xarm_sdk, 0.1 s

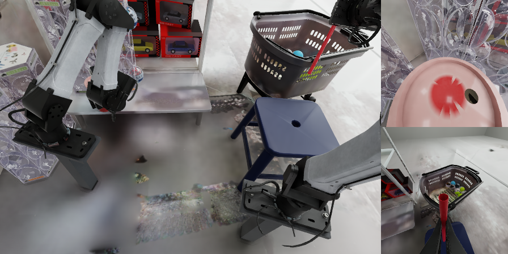R 426 -336 479, 89 3 -46, 3 -100 0, 9. L 292 380 91, 52 75 -41, 82 -57 -1, 77. Camera -229 -88 690, 61 10 -78, 27 -96 9
right.set_servo_cartesian([426.3, -335.5, 478.6, 179.9, -62.7, 1.9])
right.set_gripper_position(78)
left.set_servo_cartesian([291.8, 379.7, 91.0, -178.1, -65.5, 53.5])
left.set_gripper_position(690)

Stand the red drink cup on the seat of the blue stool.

right.set_servo_cartesian([426.3, -335.5, 478.7, 179.9, -62.8, 1.9])
right.set_gripper_position(0)
left.set_servo_cartesian([295.7, 375.5, 113.0, -180.4, -66.3, 55.8])
left.set_gripper_position(601)
